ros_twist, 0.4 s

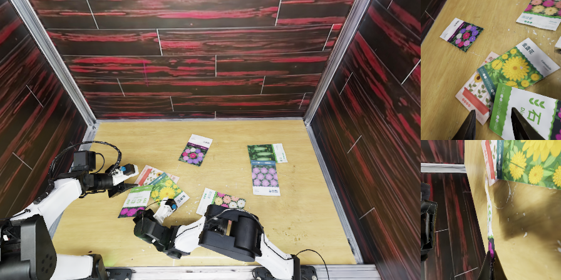R 212 203 65, 68 63 -38, -27 -27 -92, 2. L 313 230 129, 41 -63 -66, -91 -31 -27, 42. Camera -115 -64 883, 63 0 -77, -1 -100 -1

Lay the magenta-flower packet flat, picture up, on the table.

right_twist: {linear: {x: 0.074, y: -0.103, z: 0.039}, angular: {x: 0.28, y: 0.12, z: 0.41}}
right_gripper: {position: 0.000}
left_twist: {linear: {x: 0.025, y: -0.036, z: 0.073}, angular: {x: -0.11, y: -0.49, z: -0.29}}
left_gripper: {position: 0.057}
